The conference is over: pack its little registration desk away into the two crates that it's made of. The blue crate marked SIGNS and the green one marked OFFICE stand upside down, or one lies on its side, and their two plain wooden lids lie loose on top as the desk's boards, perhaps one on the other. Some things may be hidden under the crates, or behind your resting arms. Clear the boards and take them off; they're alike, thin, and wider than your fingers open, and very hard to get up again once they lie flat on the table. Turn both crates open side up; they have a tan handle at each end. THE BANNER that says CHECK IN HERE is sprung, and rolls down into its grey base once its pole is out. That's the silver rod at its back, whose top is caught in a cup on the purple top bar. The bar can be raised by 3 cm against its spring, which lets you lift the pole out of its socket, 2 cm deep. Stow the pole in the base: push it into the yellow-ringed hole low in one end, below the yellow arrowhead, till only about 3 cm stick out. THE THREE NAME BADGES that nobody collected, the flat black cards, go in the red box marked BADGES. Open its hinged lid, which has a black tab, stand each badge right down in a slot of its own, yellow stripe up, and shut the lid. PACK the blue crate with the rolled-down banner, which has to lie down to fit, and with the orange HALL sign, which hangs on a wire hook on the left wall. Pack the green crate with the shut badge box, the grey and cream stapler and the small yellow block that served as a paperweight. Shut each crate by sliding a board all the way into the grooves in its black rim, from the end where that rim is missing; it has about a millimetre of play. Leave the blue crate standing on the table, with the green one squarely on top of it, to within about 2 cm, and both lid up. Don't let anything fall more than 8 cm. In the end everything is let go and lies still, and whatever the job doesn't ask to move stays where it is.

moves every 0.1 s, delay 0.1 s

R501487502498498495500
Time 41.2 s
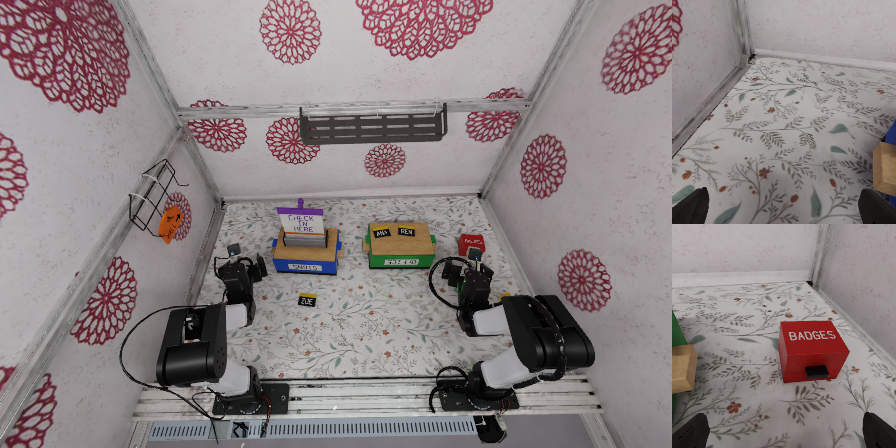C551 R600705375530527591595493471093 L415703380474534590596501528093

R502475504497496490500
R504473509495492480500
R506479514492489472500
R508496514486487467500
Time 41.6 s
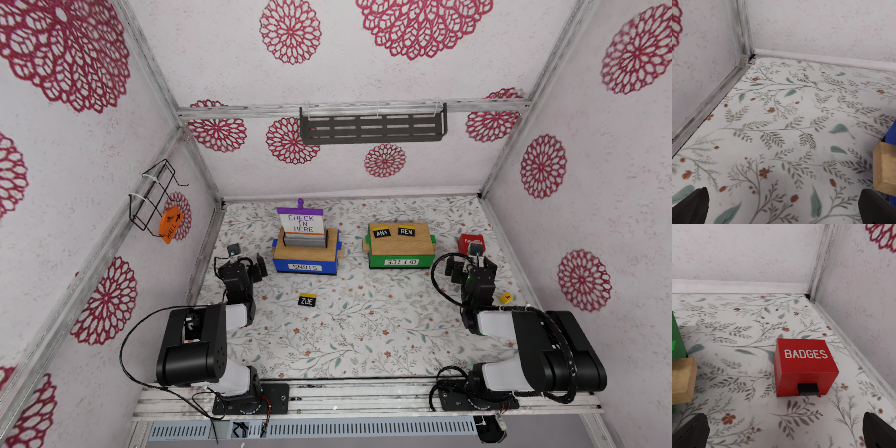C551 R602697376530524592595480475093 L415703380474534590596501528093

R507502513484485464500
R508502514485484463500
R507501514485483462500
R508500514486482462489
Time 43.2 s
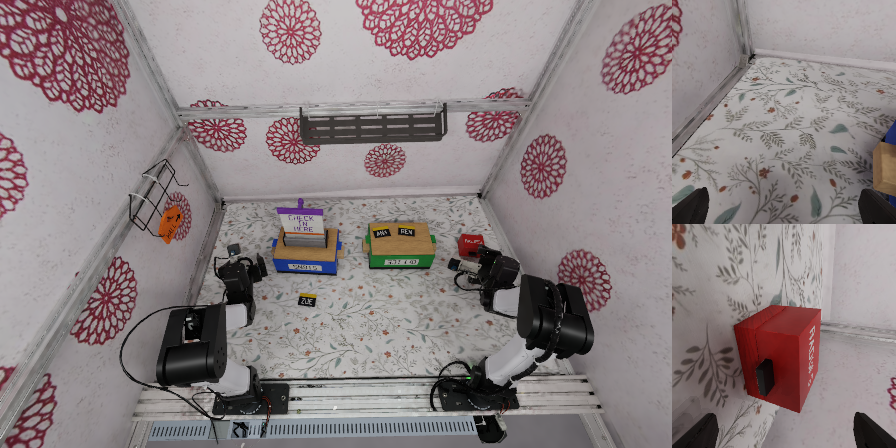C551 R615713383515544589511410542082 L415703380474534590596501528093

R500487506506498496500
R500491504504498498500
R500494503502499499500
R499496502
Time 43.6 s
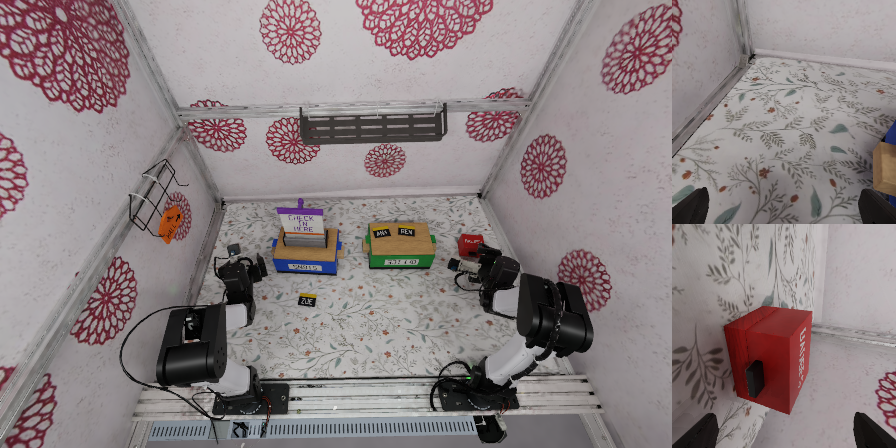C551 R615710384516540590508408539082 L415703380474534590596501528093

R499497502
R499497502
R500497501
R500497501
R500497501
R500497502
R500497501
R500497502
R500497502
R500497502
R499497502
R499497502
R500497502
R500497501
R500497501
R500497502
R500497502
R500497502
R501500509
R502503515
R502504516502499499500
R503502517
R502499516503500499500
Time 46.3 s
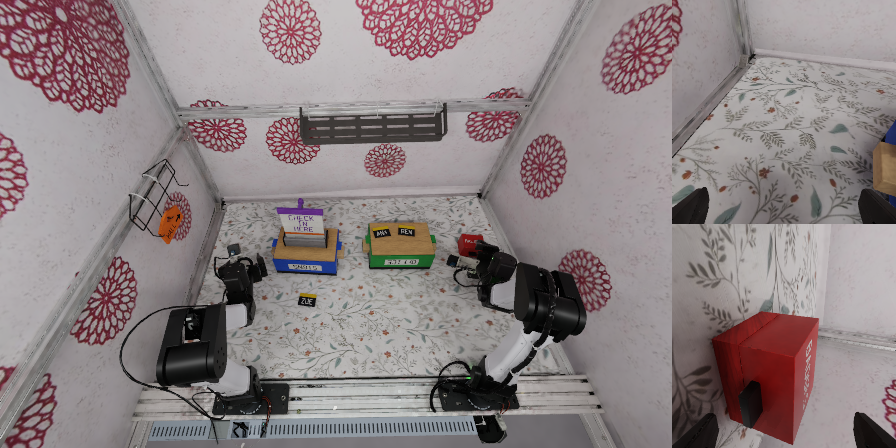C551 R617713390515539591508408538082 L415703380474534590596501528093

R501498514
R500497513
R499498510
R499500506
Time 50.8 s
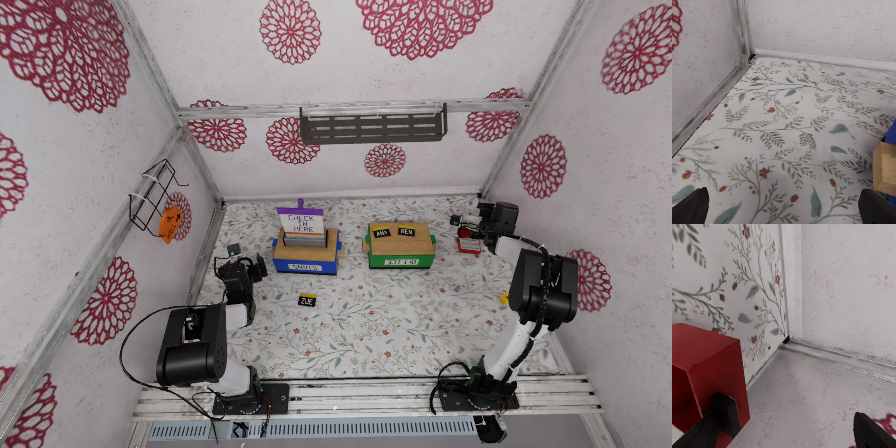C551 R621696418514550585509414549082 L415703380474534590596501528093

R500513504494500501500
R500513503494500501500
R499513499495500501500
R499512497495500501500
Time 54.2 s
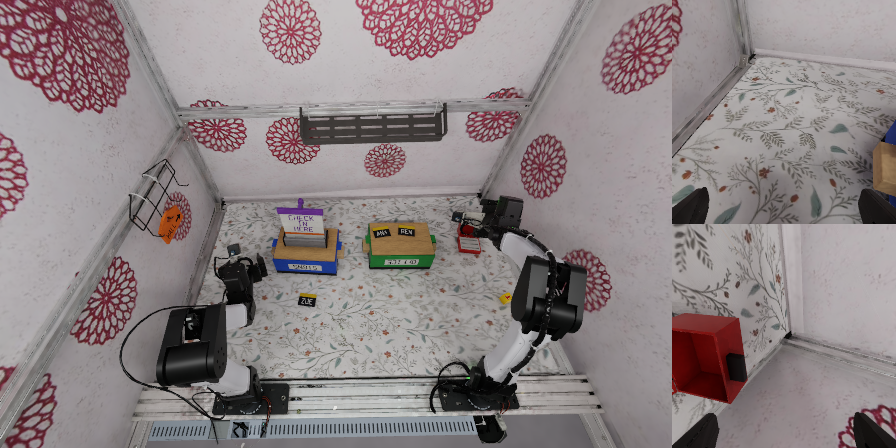C551 R618687413516555582514417554082 L415703380474534590596501528093

R458484492494524525500
R458493488493529529500
R461495487493533530500
R464496488493535531500
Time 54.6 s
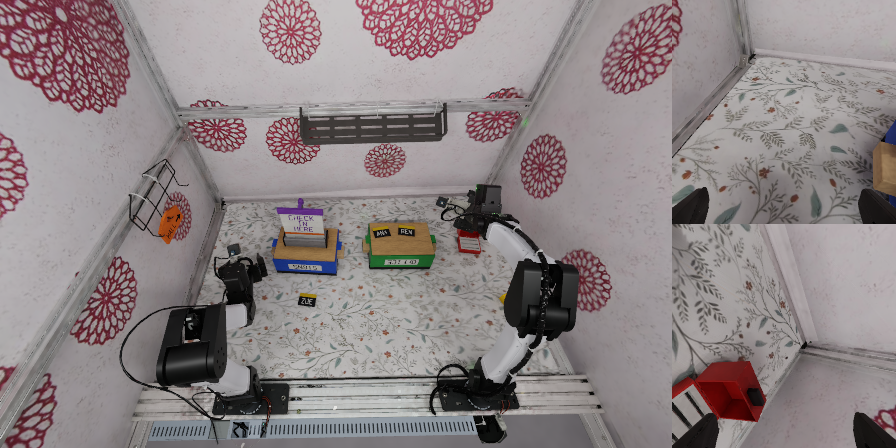C551 R601682413516564575544427552082 L415703380474534590596501528093

R464502489492536531500
R464509488490536532500
R463512486489536531500
R462510485489536531500
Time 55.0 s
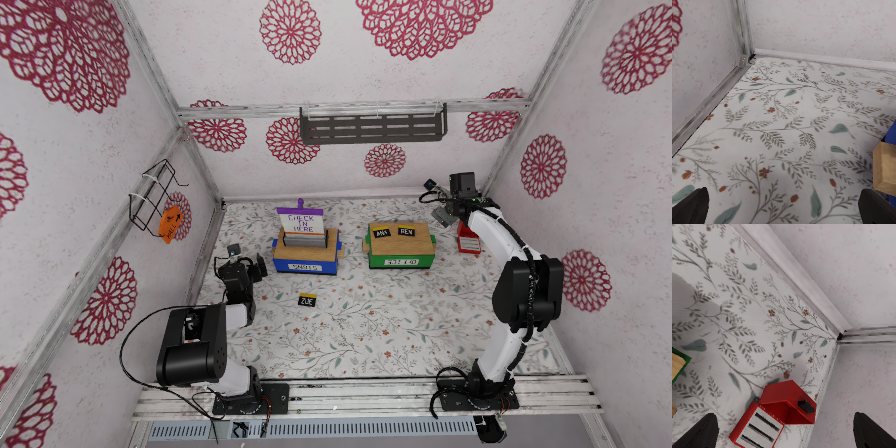C551 R586681414517573566577448538082 L415703380474534590596501528093

R461508485489536531500
R461507485489535531500
R461508484489535531500
R460508484488534531500
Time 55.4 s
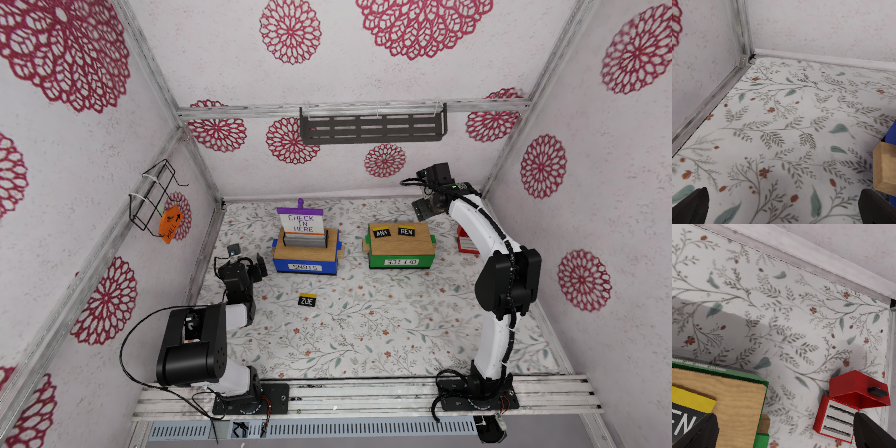C551 R570681413512583555597479510081 L415703380474534590596501528093

R457508484488534532500
R464521485489528527500
R473534485490523522500
R486531487491516514500
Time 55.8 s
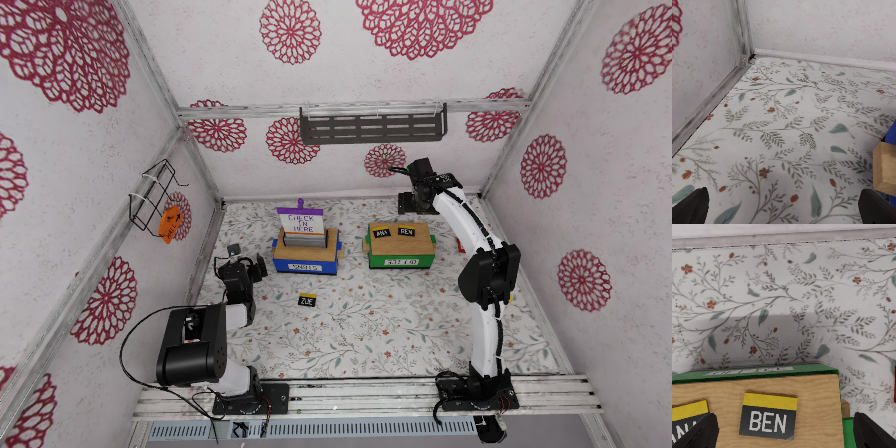C551 R559685411504588547599502487081 L415703380474534590596501528093

R494520492494510508500
R497506498498505505500
R499502498499502503500
R499501498
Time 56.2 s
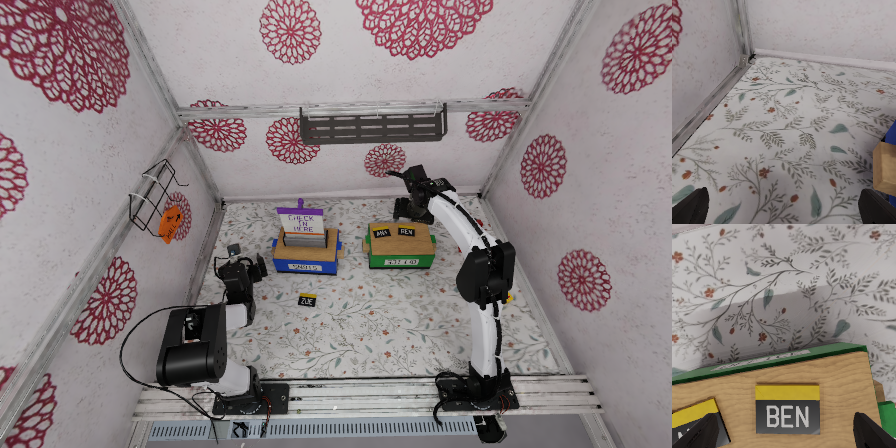C551 R557689410503590543597507479081 L415703380474534590596501528093

R500502498
R500502498
R500502498
R500502497
R500502497
R500502497
R500502497
R500502497
R500502497
R500502497
R500502497
R501502497
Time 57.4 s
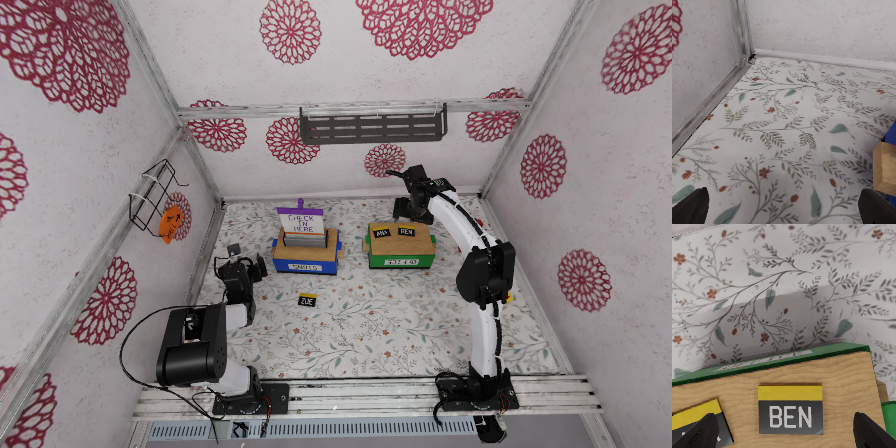C551 R557689410502590543597508479081 L415703380474534590596501528093

R501501498
hold
R501499499
R501499499
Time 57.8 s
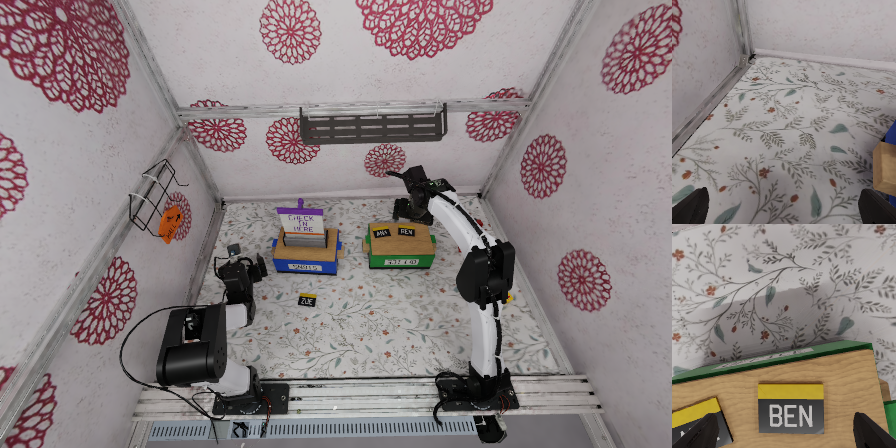C551 R557690409502591542597508479081 L415703380474534590596501528093

R501499499
R501499499
R501499499
R501499499
R501509497495500498500
R501518496491499497500
R501519496490499497500
R500520495489498497500
R500515493490498497500
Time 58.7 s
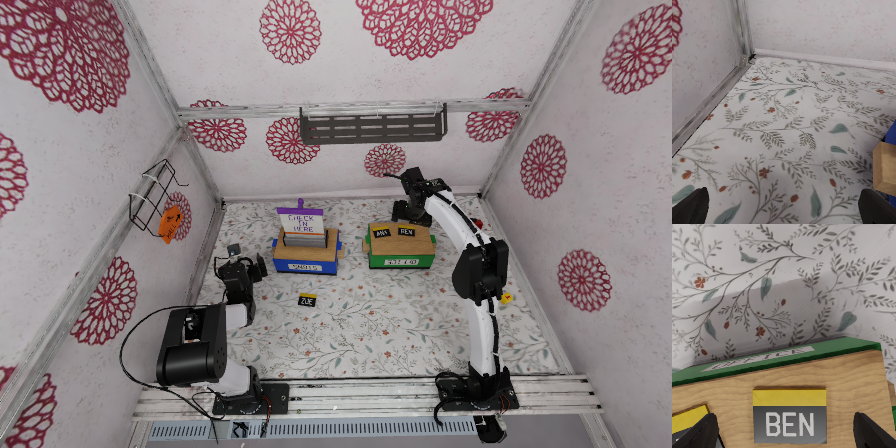C551 R557696409504594535597504478081 L415703380474534590596501528093

R500511494492498498500
R501511493492498498500
R500510494494498498500
R500510495496498498500
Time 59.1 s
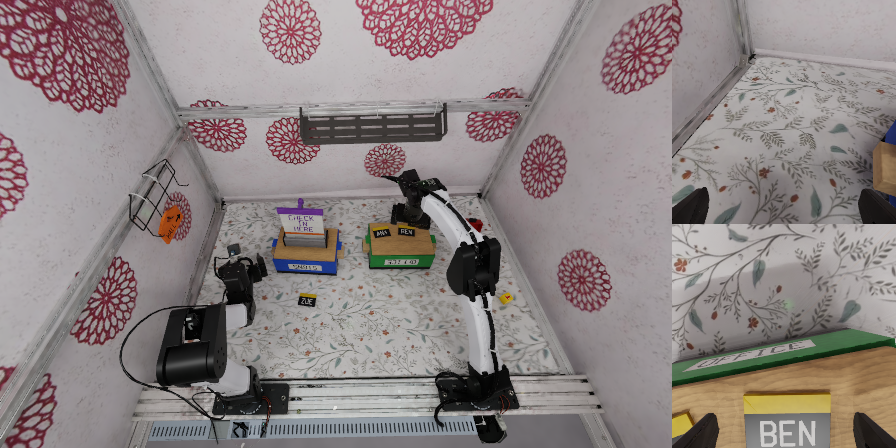C551 R557700409505596529598502478081 L415703380474534590596501528093

R500507496497498499500
R500508496498498499500
R500509497
R500508497
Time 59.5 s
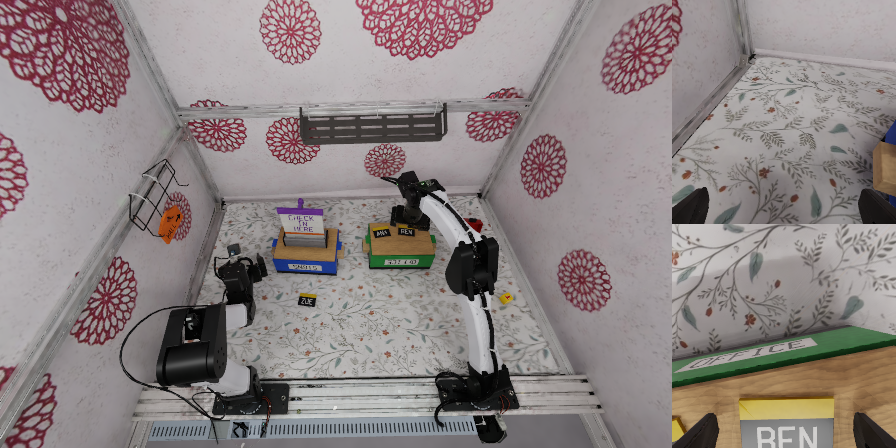C551 R557702408505596527598501478081 L415703380474534590596501528093

R500503499
R500503499
R500503498
R500503498
R500503498
R500503498
R500503498
R500503498
R500503498499498500495
R500503498499498500495
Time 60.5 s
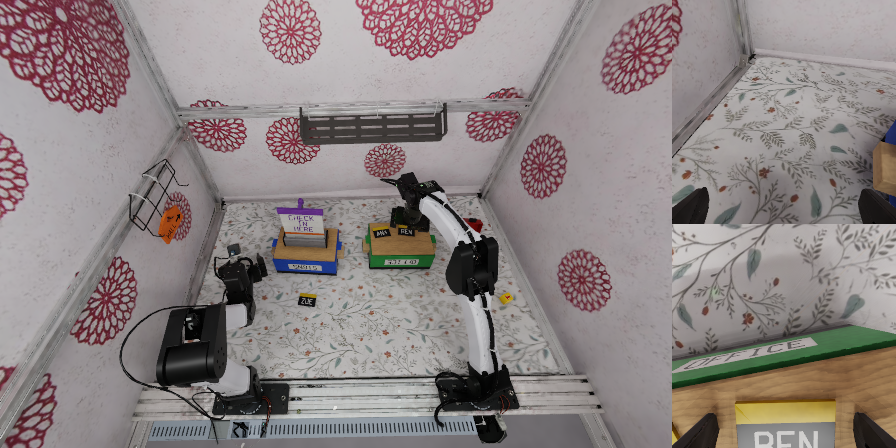C551 R557702408506596528598500478080 L415703380474534590596501528093

R500503498499498500490
R500503498499498500490
R500503497498498500490
R500503497498498500490
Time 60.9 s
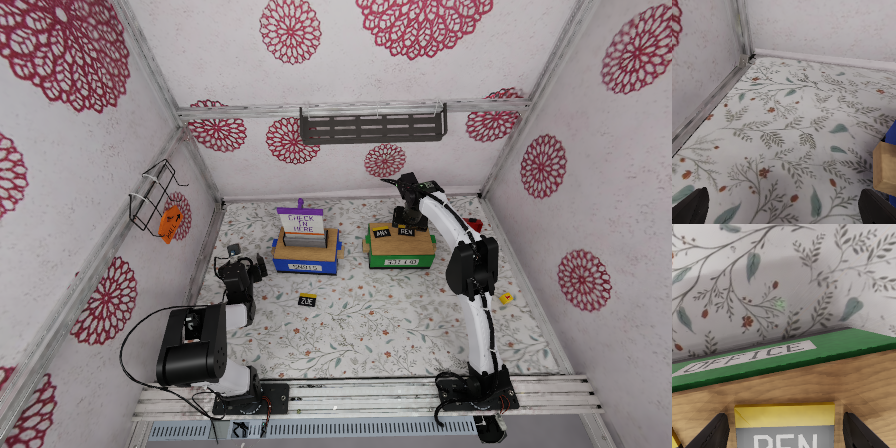C551 R557702409506596529598500478066 L415703380474534590596501528093

R500503496498498500490
R500503496498498500490
R500503496498498500490
R500503496498498500490
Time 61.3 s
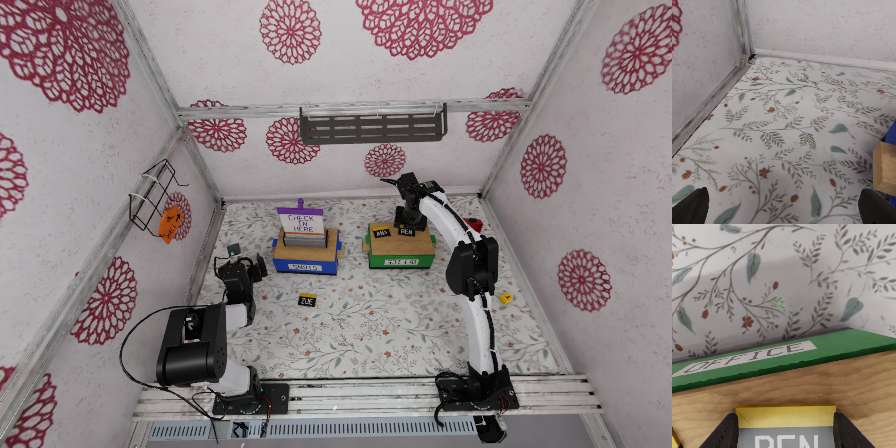C551 R557702409506596529598500478057 L415703380474534590596501528093

R500503496498498500495
R500503496498498500495
R500489496499498500495
R500474496500498500505
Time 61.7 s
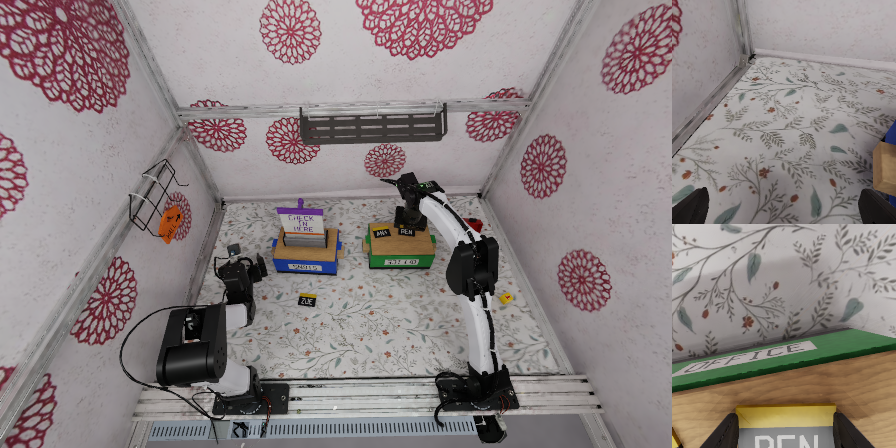C551 R557702409506596529598500479057 L415703380474534590596501528093

R502461496507499502500
R505452498515501503500
R519463489512506502500
R530463488512511502500
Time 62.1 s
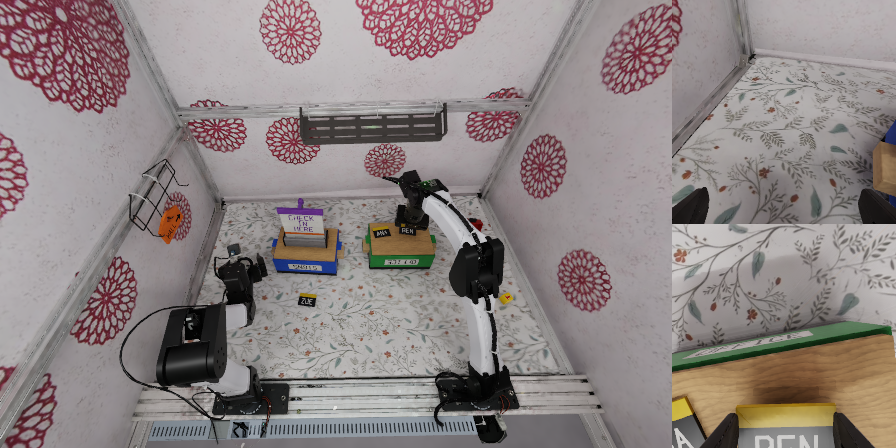C551 R558697404504595531598503479057 L415703380474534590596501528093

R533468493510513502500
R540478491506516501500
R543485488503518500500
R545488483502519499500
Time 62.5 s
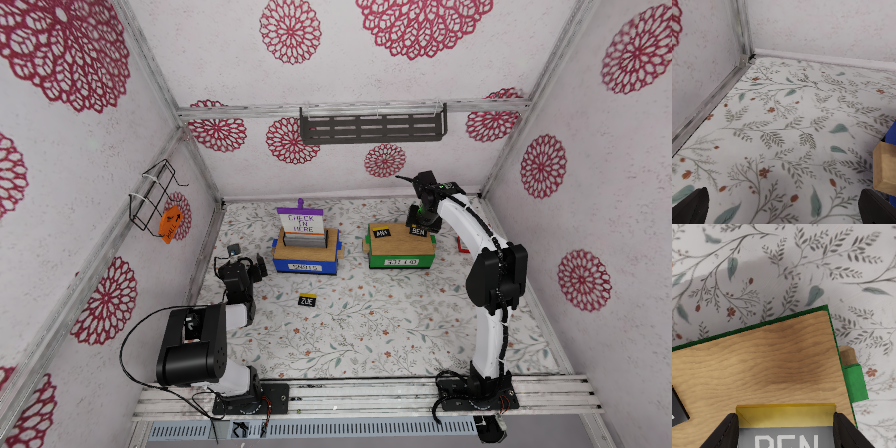C551 R567693400505594533595506468057 L415703380474534590596501528093

R535485487503515499500
R536482487503515499500
R539482486502516498500
R545486480500518498500
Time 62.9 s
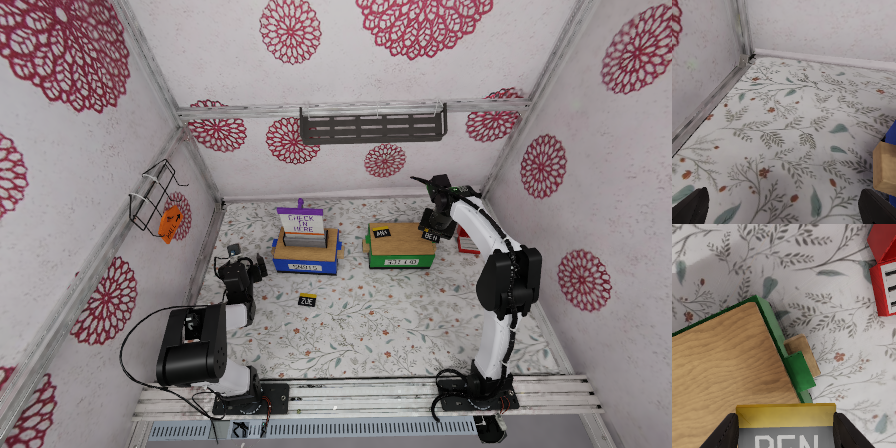C551 R577693395509595529589505455057 L415703380474534590596501528093

R538486483500516498500
R538489480500516497500
R538490479500516497500
R542492475499517497500
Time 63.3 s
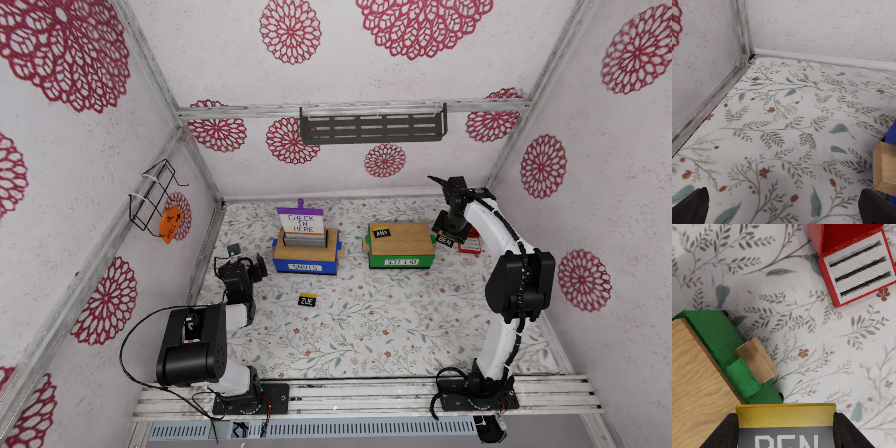C551 R587694389513596524582503443057 L415703380474534590596501528093

R541502480500516497500
R535511484500514497500
R525514489501510497500
R517513497503507497500
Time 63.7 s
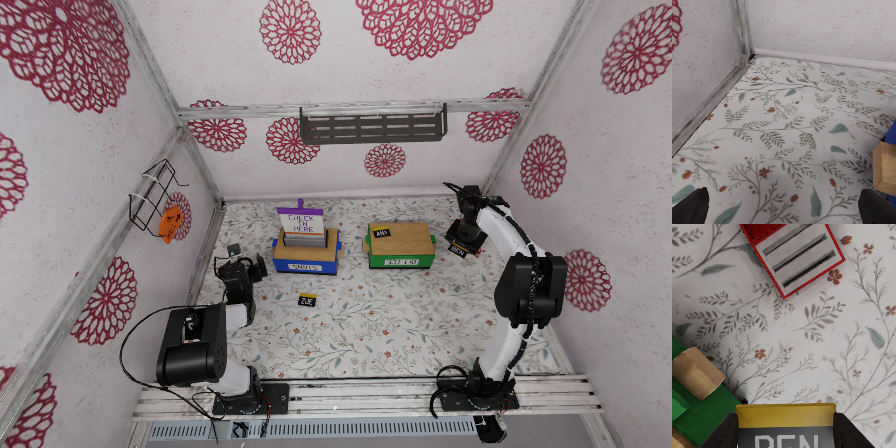C551 R598701382515597516573500432057 L415703380474534590596501528093

R511509503505505497500
R509506506506503496500
R508503507506503496500
R508501506505503496500
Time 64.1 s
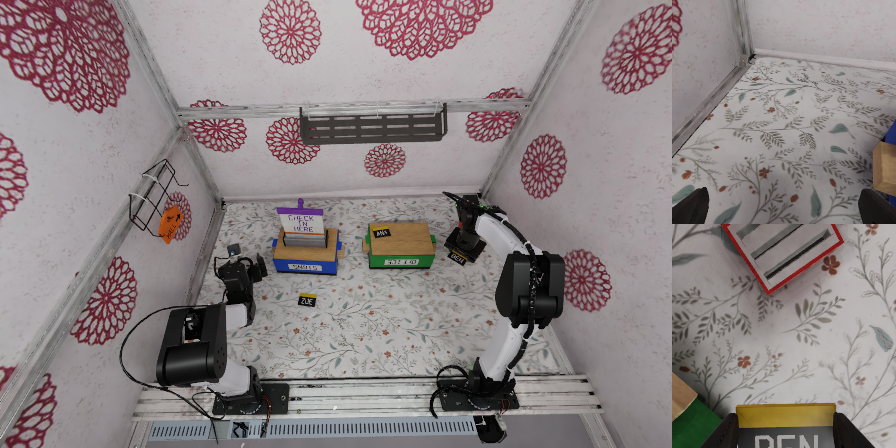C551 R598708381516597516573500431057 L415703380474534590596501528093

R509500506505503496500
R509500504504503496500
R509500503503503497500
R509500503503503497500
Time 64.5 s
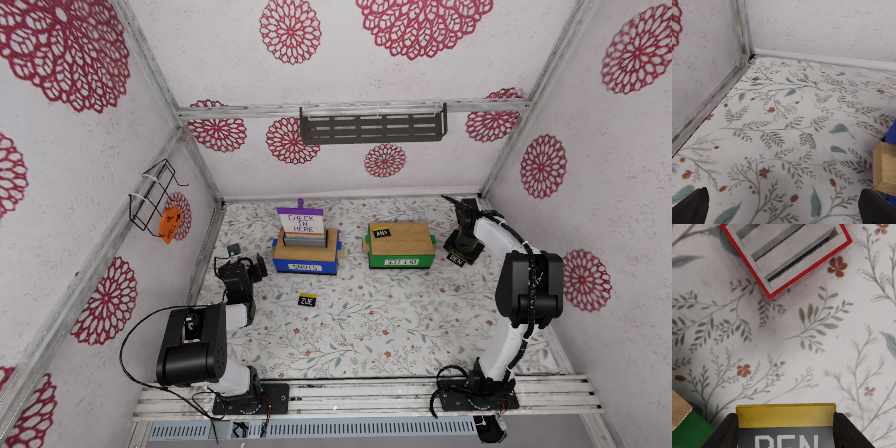C551 R598710382516597518573501431057 L415703380474534590596501528093

R509500503503503497500
R508500502502503497500
R507497502502503497500
R507495503502503497500
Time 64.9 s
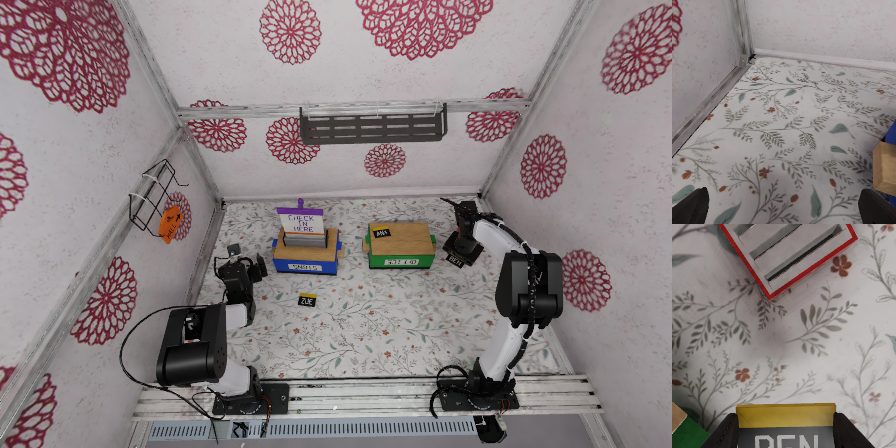C551 R598712382516597519573502431057 L415703380474534590596501528093

R508495502501503497500
R508495501501503497500
R508495501501503497500
R508495501501503497500
R508495501501503497500
R508495501501503497500
R507495501501502497500
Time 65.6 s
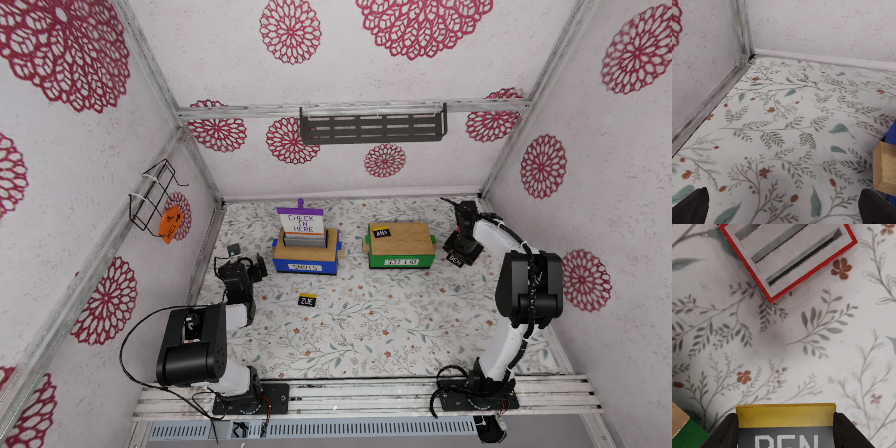C551 R599712383517597520572502431057 L415703380474534590596501528093

R505496501
R504496501
R503496501
R502496501
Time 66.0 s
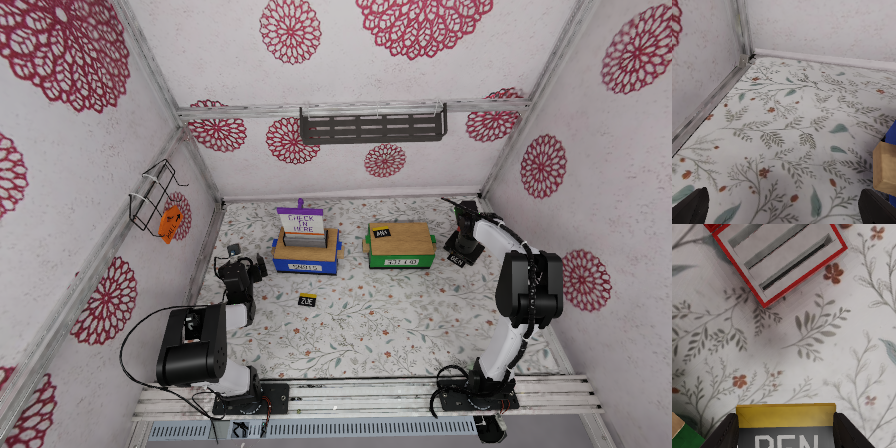C551 R599712383518596519571500430057 L415703380474534590596501528093

R502496501
R502496501
R502496501
R501497501
R500497501
R500497501
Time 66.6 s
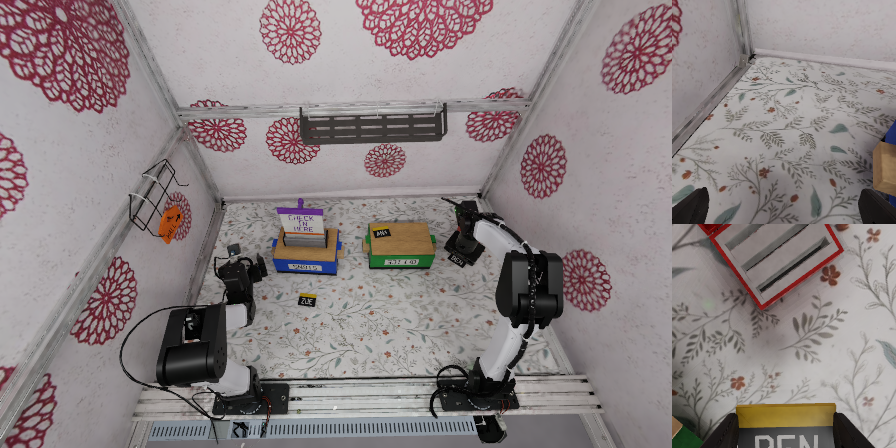C551 R600711383519596519571500430057 L415703380474534590596501528093

R500497501
R500497501
R500497501
R500497501
R500497501
R500497501
R500506502
R501527503
R501547502
R501555498
R500544498
R500528501
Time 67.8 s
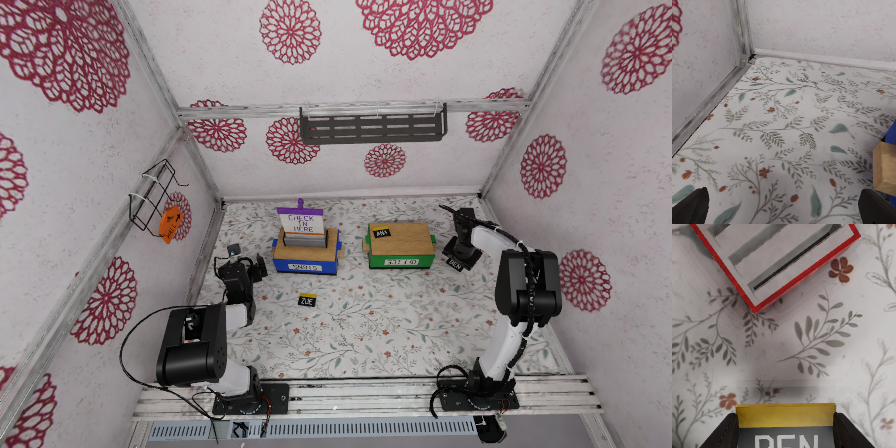C551 R600722382519596520571501429057 L415703380474534590596501528093

R500515502
R500514499
R500515496497500500500
R500515495496500500500
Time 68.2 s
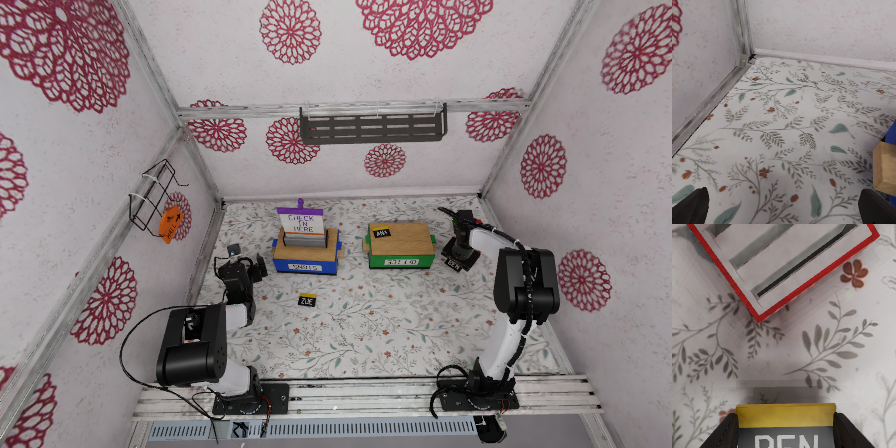C551 R600722384519595523571503429057 L415703380474534590596501528093

R500515494496500500500
R499516494496500500500
R499516494496500500500
R499516494496500500500
R499516494496500501500
R499516494496500501500
R499515494496500501500
R499514494496500501500
R499513494496500501500
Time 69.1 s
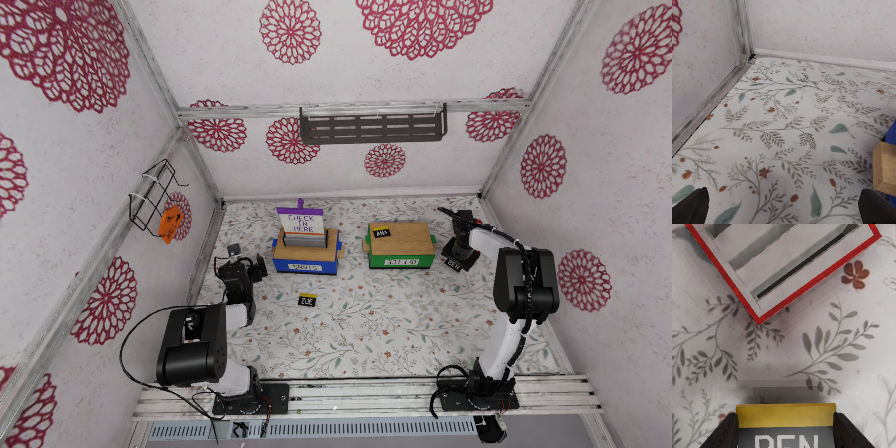C551 R601722384520595523571502429057 L415703380474534590596501528093

R499513494496500501500
R499513494496500501500
R499513494496500501500
R499513494496500501500
R499511495497500500500
R499507496
R499503498
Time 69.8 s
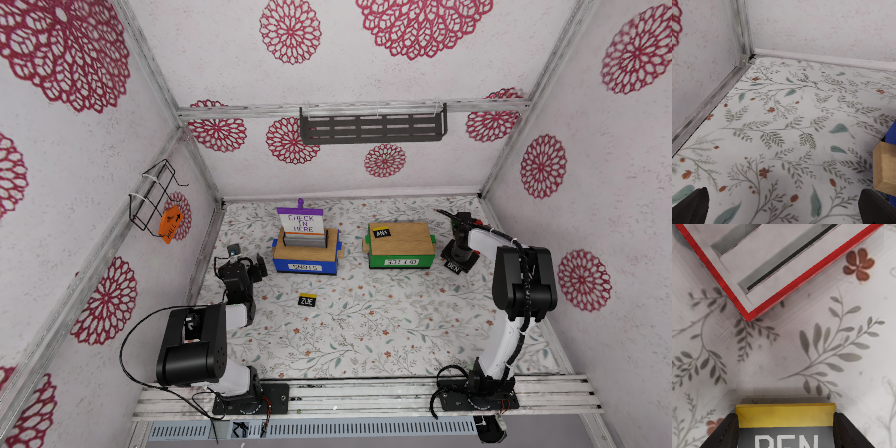C551 R601725383519596520571500429057 L415703380474534590596501528093

hold
hold
hold
hold
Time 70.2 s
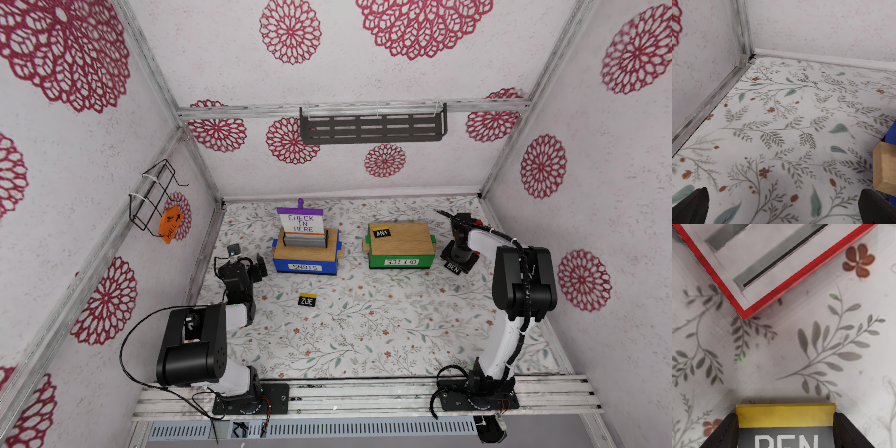C551 R601725383519596520571501429057 L415703380474534590596501528093

hold
R500500499500500500516
R500500499500500500516
R500500499500500500511
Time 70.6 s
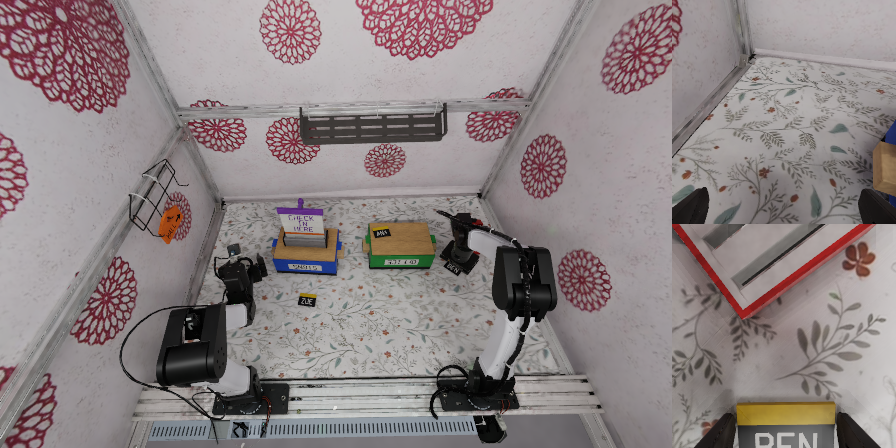C551 R601726383519596520571500429072 L415703380474534590596501528093

hold
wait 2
R500495500494500505508
R500490500489500511508
R499490501484499516505
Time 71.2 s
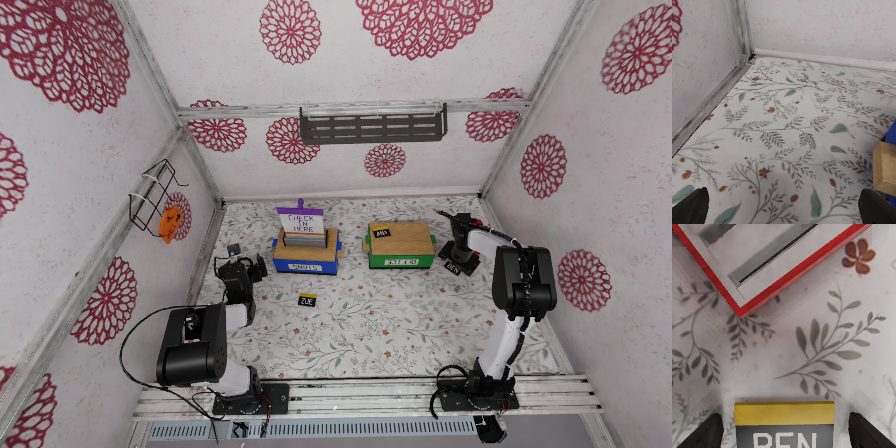C551 R601725383517597516570500428080 L415703380474534590596501528093

R497494497481499520500
R492500489478497522500
R488503484475496523500
R487502483481496518500
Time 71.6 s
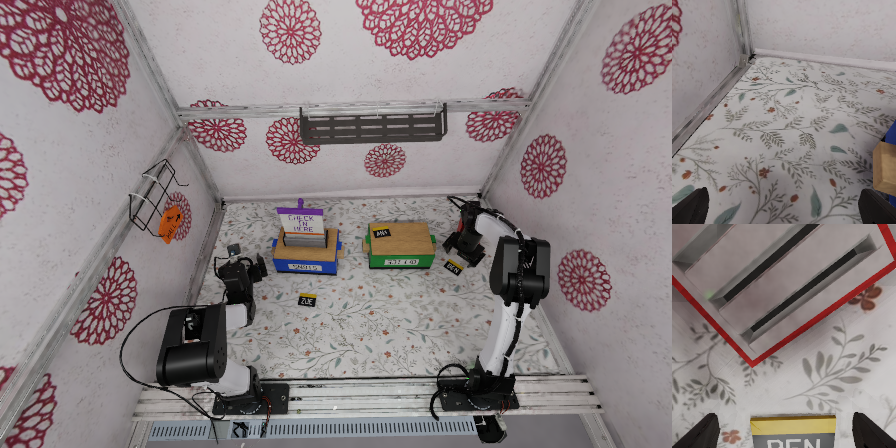C551 R603724387501600502568500427080 L415703380474534590596501528093

R487498483487496513500
R488496483492496509500
R491495489495497506500
R493495495497497505500
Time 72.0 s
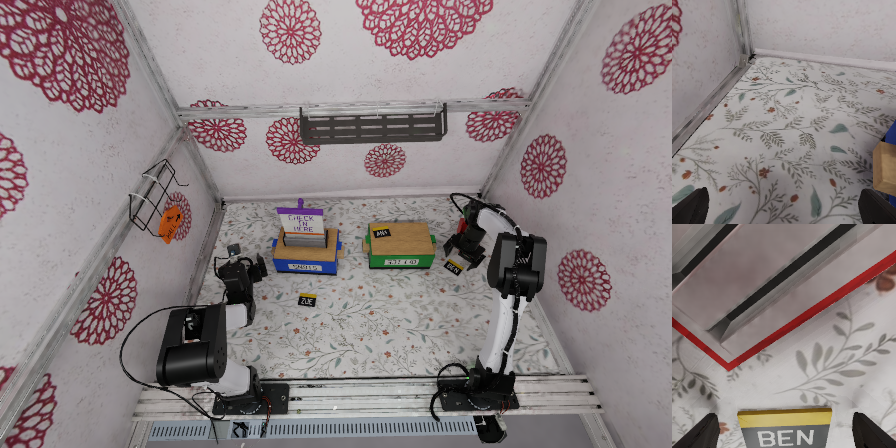C551 R602724384494600492569499427080 L415703380474534590596501528093

R494496496498497504500
R494496498499497504500
R494496498499498504500
R494496498499498504500
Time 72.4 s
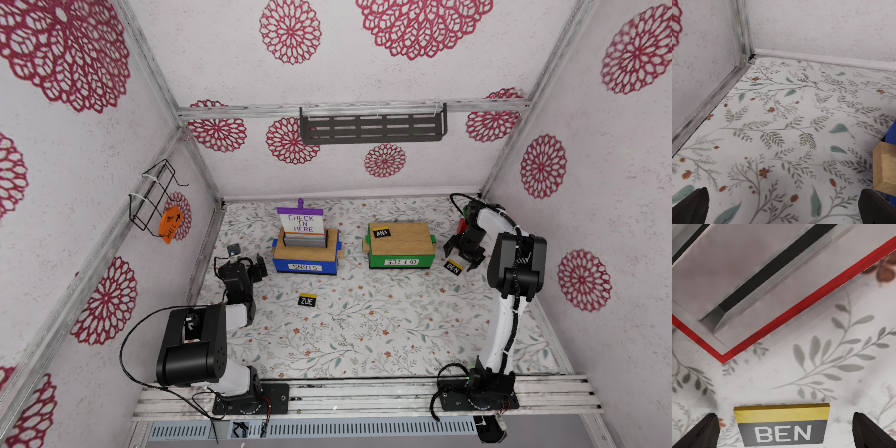C551 R602724383493599492569499428080 L415703380474534590596501528093

R495496498499498503500
R495496498499498503500
R495496498499498503500
R495496498499498503500
R495496498499498504500
R495496498499498504500
R495496498499498504500
R495496498499498503500
R495496498499498503500
R496496499499498503500
R496496499499498502500
R496496500
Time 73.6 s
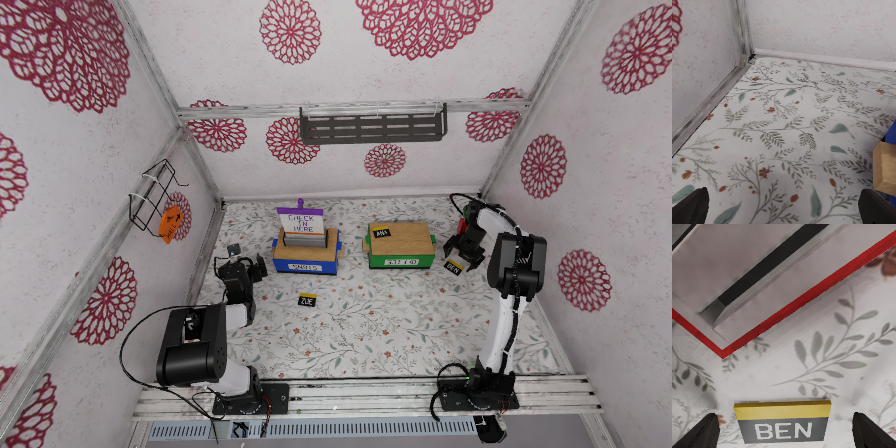C551 R601724383493599491570499428080 L415703380474534590596501528093

R497497500
R498497500
R497498499
R497498499
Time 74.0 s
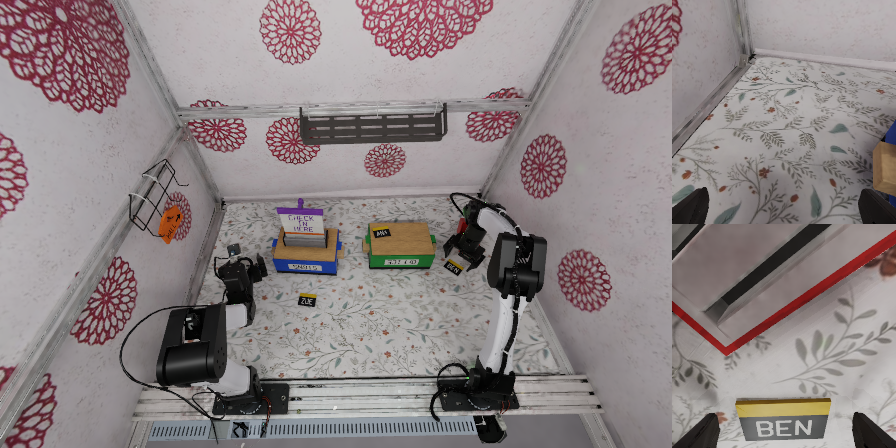C551 R601724383493599491570499428080 L415703380474534590596501528093

R497501499
R497504499
R497505499
R498507500
R498510499
R497510499
R497509498
R497507498
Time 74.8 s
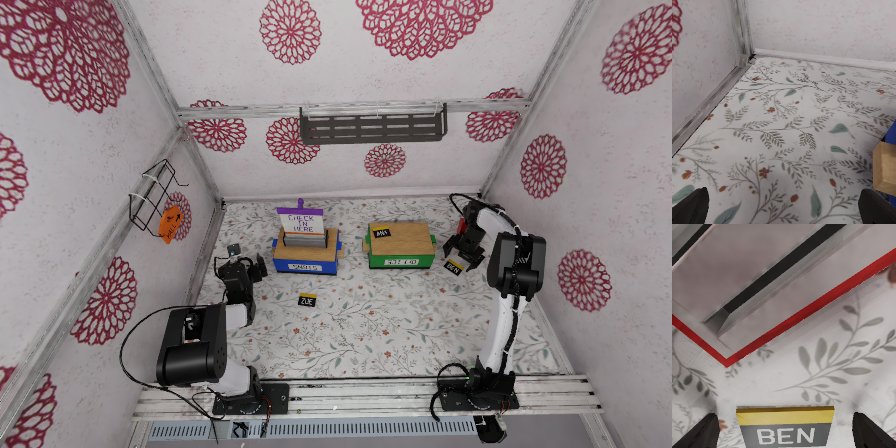C551 R601725384493599492570499428080 L415703380474534590596501528093

R497505497
R497505497499499503500
R497505497499499503500
R496505497499499502500
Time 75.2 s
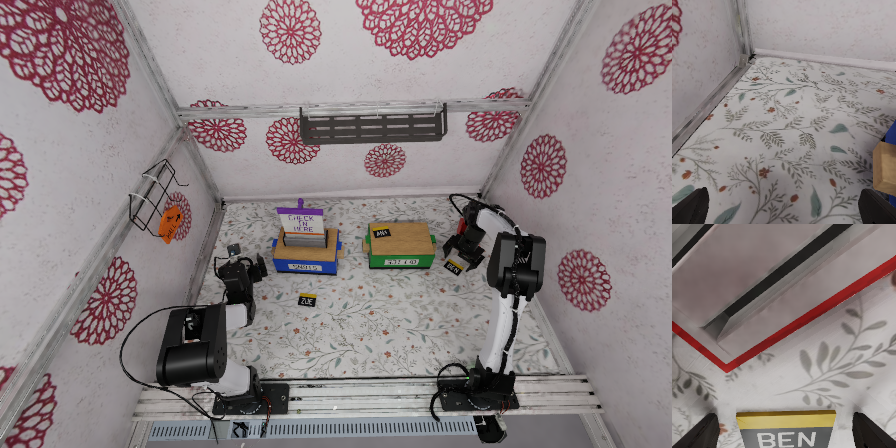C551 R601726384492599492570499428080 L415703380474534590596501528093

R496504498
R497503498
R497503498
R497500497499498502500
R495496495498498503500
R495493494498498503500
R495493495498498502500
